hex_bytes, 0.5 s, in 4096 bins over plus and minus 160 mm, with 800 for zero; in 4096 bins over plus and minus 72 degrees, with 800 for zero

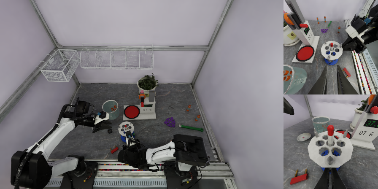R -82 778 298, -33 36 87, 94 1 35, 7. L -194 694 339, 86 51 6, 7 0 -100, 20. Camera 886, 0 77 64, 100 0 0

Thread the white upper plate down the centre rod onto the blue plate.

75F80983A800800800FFF800800800800800800CAA
